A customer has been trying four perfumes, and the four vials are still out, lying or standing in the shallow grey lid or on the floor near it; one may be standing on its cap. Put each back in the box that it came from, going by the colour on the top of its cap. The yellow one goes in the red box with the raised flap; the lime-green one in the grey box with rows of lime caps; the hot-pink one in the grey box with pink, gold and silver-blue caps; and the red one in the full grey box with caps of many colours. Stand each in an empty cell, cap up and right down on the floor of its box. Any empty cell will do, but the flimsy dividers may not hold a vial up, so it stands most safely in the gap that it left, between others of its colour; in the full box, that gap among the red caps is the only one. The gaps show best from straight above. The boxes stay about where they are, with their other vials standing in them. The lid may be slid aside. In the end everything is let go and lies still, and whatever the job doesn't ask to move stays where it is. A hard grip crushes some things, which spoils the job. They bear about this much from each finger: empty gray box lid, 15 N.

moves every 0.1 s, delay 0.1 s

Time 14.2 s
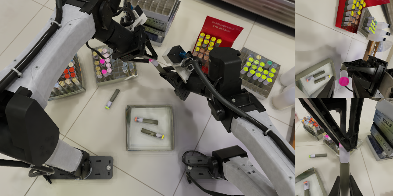C571 R509638319426546549555499584013 L502629325569572495572431492020

L500500500500500500495
L500500500500500500495
hold
L500500500500500500504
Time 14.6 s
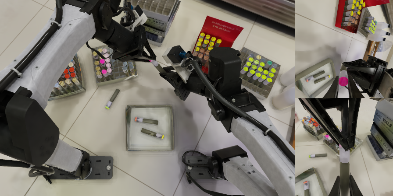C571 R509638319426546549555499584013 L502629325569572495572431492014

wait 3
R500499500501500500538
R500499500501500500538
R500500499500500500520
hold
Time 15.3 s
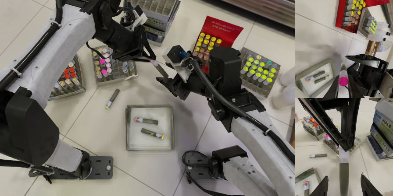C571 R509638319426546549555499583050 L502629325569572495572431492014

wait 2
R507496495 L494492505
R513493491 L487485510
R516488484500499499500 L480483514506500505500
R514486478501495499500 L475487520512500510500
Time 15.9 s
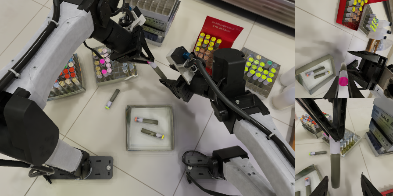C571 R513638318428549549557501582050 L500627323568573493573432494014

R500498475498490495500 L472498516514500516500
R485511475495486492500 L469501514516500519500
R484512484497489493500 L476499511514500514500
R484518483495489491500 L474497510514500515500
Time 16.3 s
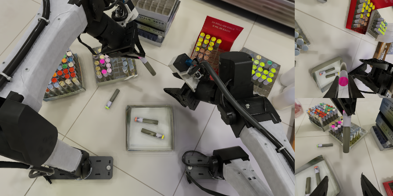C571 R514639310428555541551502586050 L494626326557582501582444488014

R485524480493489487500 L471499509514499517500
R484529475492487484500 L467500509515499520500
R486529474494487483500 L464500508516499522500
R489527474496487483500 L462499508516498523500
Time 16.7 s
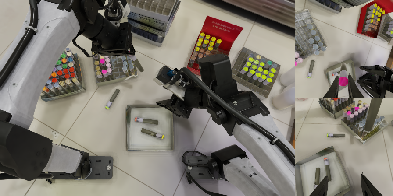C571 R509646302431568526539504592050 L486625327543589513590459483014

R492526474496487482500 L460499508515498524500
R496526475497487482500 L460497508514497524500
R498526476498487482500 L460496508514497524500
R500529482499490486500 L462505509511498520500
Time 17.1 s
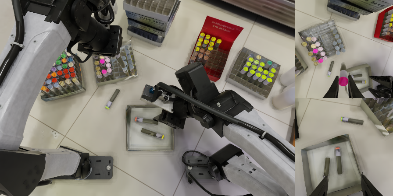C571 R506654292442581512525503597050 L476624328523593527596481482014

R501530490500493490500 L466512510508499515500
R503531493499496493500 L470517510504500511500
R506534488497497493500 L474515508502500509500
R507532486496497494500 L477511507502500507500
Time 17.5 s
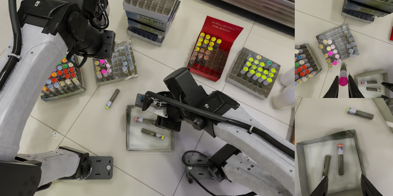C571 R505660291448585510518499598050 L468627330512593534598495482014

R506524487496498496500 L483509505502500505500
R505518488496498496500 L486509504501500504500
R505515488497498497500 L490506503500500503500
R504514489497498497500 L490506503
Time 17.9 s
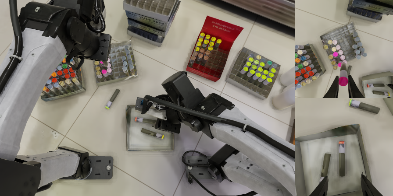C571 R505663290450586510517499599050 L465630331509593535598497481014

R505514489496498497500 L491506504
R505513489496498497500 L491508503
R504511491497499498500 L491507503
R502506494 L491505502
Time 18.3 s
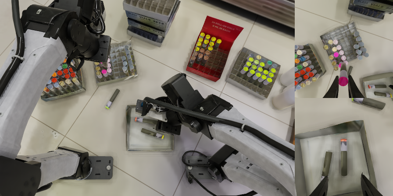C571 R506665289452587508516500599050 L465632331509593535598498481014

R501503497 L491504503
L492502503
L493501503
L493501502
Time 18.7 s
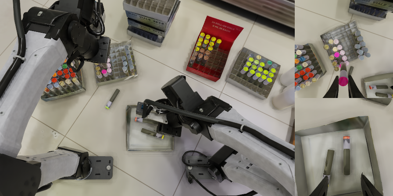C571 R507667288452588507516501599050 L464634331508593535598498481014

L493500502
L493500502
L493500503
L495500502
L496500502
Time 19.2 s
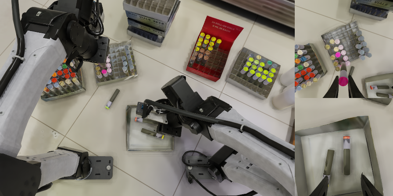C571 R507667288452588507516501599050 L463634331508593535598499481014

L498500501
hold
hold
hold
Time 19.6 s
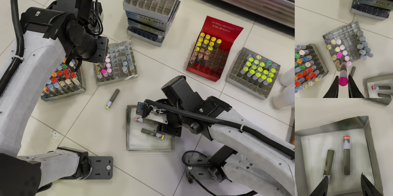C571 R507667288452588507516501599050 L462634331507593535598500481014

hold
R500501500500500500482 L499502501
R500502501500500500482 L498504502
R500503501500500500491 L497506502
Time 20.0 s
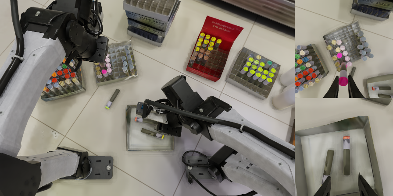C571 R507667288452587507516501599037 L462634332507593536598500482014

R500503501 L497509501499499500500
R500503501 L499510500
R500503501 L500511499
R501504501 L500511498
